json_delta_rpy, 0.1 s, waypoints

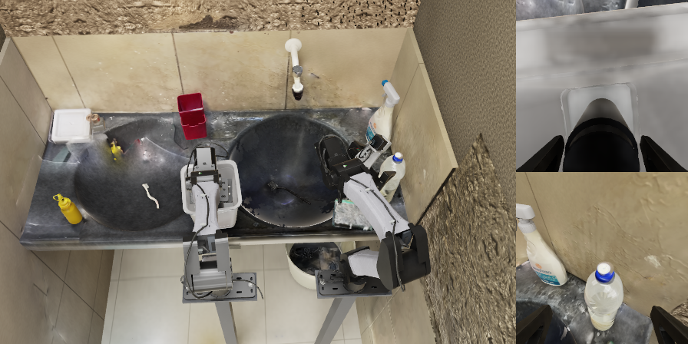R 255 -263 240, 47 -81 -34, -86 -51 3, 92. L 251 206 105, 40 0 -92, 1 -100 1, 73. Camera -437 95 1290, 54 -2 -84, -4 -100 0

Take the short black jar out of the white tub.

{"right": {"position": {"x": -0.7, "y": -0.9, "z": -0.2}, "rotation": {"roll": -0.2, "pitch": 0.1, "yaw": -0.2}}, "left": {"position": {"x": -0.1, "y": 0.1, "z": 0.0}, "rotation": {"roll": 0.0, "pitch": 0.3, "yaw": 0.4}, "grip": 0.73}}
